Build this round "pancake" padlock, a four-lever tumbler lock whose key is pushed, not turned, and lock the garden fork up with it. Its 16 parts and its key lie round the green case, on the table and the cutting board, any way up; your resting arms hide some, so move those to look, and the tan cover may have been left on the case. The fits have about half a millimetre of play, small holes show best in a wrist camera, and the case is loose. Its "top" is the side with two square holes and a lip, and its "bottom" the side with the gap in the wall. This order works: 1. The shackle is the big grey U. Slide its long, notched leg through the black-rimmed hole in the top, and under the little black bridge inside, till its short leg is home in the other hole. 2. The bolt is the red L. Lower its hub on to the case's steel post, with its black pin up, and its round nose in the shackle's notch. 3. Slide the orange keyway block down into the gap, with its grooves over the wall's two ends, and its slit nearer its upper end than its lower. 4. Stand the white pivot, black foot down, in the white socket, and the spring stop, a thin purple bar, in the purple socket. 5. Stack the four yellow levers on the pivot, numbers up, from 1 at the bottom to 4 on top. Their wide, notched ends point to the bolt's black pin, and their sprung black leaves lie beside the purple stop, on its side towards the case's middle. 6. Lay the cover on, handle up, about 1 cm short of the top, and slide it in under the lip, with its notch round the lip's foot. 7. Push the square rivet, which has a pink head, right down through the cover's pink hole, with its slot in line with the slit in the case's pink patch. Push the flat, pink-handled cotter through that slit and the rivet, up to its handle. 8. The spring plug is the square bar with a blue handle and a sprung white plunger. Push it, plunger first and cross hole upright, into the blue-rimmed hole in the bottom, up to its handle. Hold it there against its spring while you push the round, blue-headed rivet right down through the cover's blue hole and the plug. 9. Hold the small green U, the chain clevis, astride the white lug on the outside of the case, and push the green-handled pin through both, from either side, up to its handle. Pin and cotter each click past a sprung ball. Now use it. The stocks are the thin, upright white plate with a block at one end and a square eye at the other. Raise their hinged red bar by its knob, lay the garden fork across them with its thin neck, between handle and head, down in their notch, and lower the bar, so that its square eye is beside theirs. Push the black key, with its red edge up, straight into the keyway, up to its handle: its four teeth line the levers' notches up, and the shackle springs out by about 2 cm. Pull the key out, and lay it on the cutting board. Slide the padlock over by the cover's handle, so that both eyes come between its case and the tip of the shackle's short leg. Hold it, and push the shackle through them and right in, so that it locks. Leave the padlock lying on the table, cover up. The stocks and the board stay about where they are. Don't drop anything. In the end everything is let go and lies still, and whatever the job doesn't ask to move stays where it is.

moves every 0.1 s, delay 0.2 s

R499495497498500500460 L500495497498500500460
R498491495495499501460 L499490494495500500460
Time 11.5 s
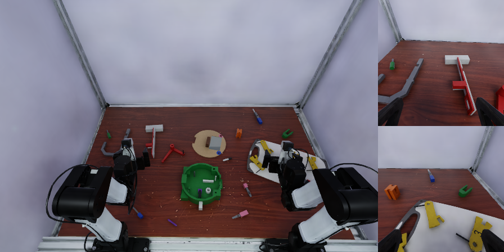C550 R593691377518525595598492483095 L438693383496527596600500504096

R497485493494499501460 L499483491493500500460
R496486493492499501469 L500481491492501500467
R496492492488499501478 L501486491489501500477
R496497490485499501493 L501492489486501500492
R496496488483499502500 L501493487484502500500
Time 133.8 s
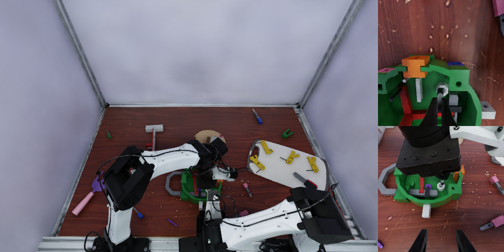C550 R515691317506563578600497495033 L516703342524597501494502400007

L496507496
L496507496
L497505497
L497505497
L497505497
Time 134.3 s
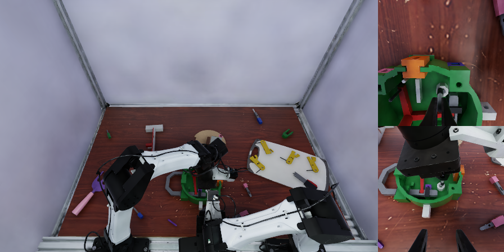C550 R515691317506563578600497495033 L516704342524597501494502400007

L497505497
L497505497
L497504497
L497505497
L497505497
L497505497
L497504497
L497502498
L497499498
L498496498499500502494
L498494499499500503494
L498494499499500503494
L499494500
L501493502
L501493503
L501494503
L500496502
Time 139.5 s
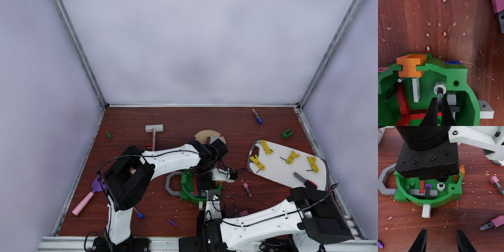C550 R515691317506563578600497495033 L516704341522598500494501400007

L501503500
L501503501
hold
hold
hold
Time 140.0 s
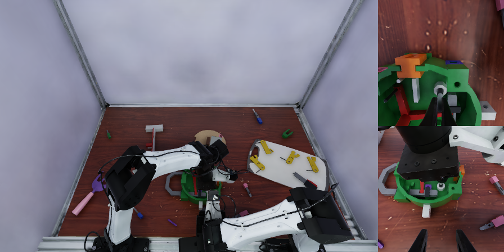C550 R515691317506563578600497495033 L515705341521598500493501400007

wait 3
L500502500
L500505500
L500505500
L500508500500500500494
L500511500
L500511500
L500509500
L500507500
L500506500
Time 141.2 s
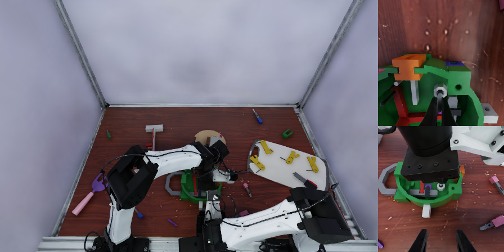C550 R515691317506563578600497495033 L516706341520598499494501400007

L500506500
L500505500
L500503500
hold
hold
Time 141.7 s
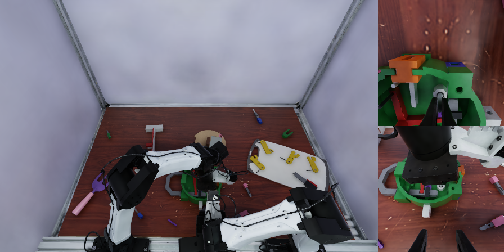C550 R515691317506563578600497495033 L516707341520598500494501400007

hold
R507500500 L500500500499500501522
R514500499 L500500500499500501522
R528501499 L500500500499500501517
R540503499 L499498499
R540504500 L497490500
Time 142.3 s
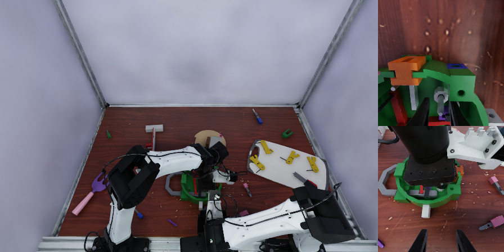C550 R518690316505563578600498495033 L516709341520598500494501400028

R535505500 L495484500
R522505500 L492475499
R514506499500500497500 L489466498
R508506500500500496500 L478463492500505499500
R507506500500500496500 L468461487501508498500
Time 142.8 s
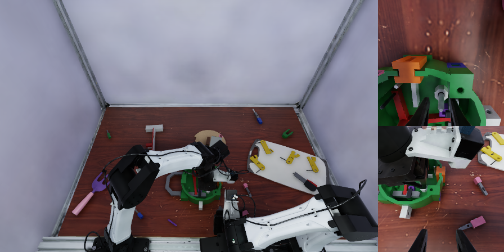C550 R528690316504563578600500495033 L516705341519598499494500400028

R507506500500500496500 L468469486500509498500
R507506500500500496500 L464481479499512499500
R507505500500500496500 L462492474498515500500
R505504500500500497500 L458496470498516500500
R503503499 L459495471499517498500
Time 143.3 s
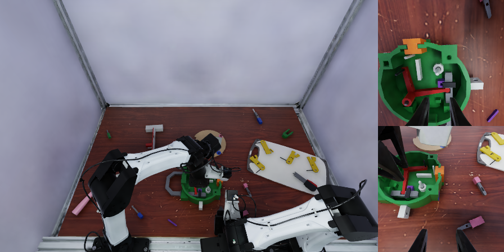C550 R529691316505563578600498495033 L505696338521598499485503401028

R502502499 L461496471500518497500
R501502499 L464499471499517497500
R501502500 L465505469499518498500
L466509468498518498500
L467511469498517498500
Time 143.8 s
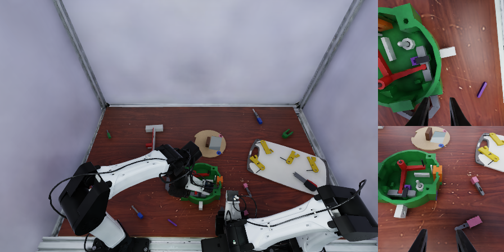C550 R530691316506562578600497495033 L490696329522598496468503405028

L472512472498516497500
L477511475498514496500
L482511478498513496500
L486509481498511497500
L489506485498509497500
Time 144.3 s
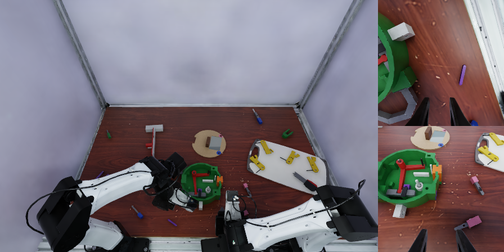C550 R530691316506563578600496495033 L477702320520597491453501412028

L491505486498507497500
L492504487498506497500
L492504487498505497500
L493504488498505497500
L493504488498504497500
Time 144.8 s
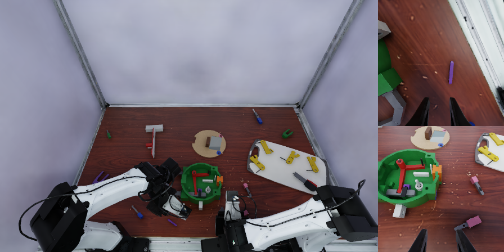C550 R530691316506563578600496495033 L474705317520597489447502415028

L493504488497505498500
L494502489497504498500
L496501491497503498500
L497500491498502498500
L497500491498502498500
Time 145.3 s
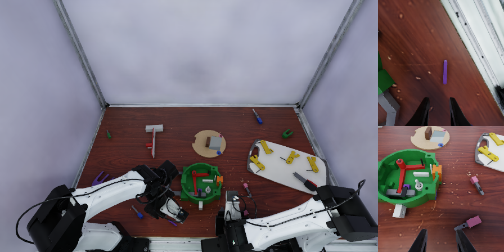C550 R530691316506563578600496495033 L472706316521597488444502417028

L497500491498501498500
L497500492497501498500
L498499493497501499500
L499499495
L498500496
